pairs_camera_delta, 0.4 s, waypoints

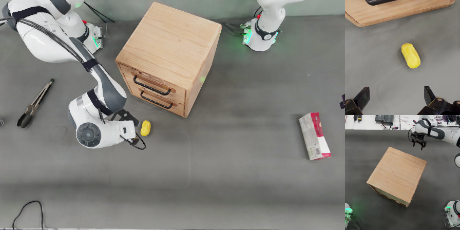R -203 75 922, 9 5 99, 83 56 -10, 88. Camera 1043, -3 -34 -94

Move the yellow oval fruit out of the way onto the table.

position x=+55 y=-10 z=+58 rotation rx=+0.5 ry=-0.2 rz=-26.9
